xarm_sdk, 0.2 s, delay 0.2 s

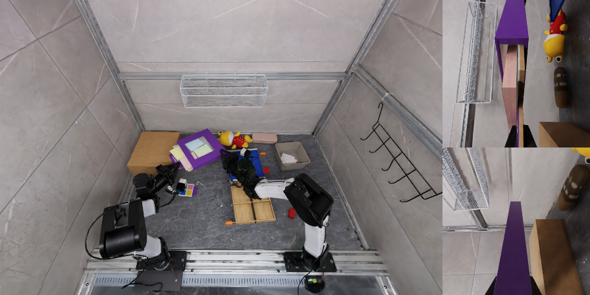R 426 56 202, 83 55 -3, -3 -1 -100, 23. L 360 265 194, 80 -60 -2, -3 -1 -100, 4. Camera -122 54 892, 65 1 -76, 1 -100 0
right.set_servo_cartesian([426.2, 55.8, 201.8, -91.9, 0.4, -56.3])
right.set_gripper_position(210)
left.set_servo_cartesian([360.3, 265.1, 194.4, -90.9, -1.7, -127.1])
left.set_gripper_position(33)

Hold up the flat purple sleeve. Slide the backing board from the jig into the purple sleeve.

right.set_servo_cartesian([412.2, 74.2, 201.0, -91.7, 0.4, -50.7])
right.set_gripper_position(0)
left.set_servo_cartesian([360.8, 265.7, 193.9, -91.0, -1.6, -127.4])
left.set_gripper_position(0)
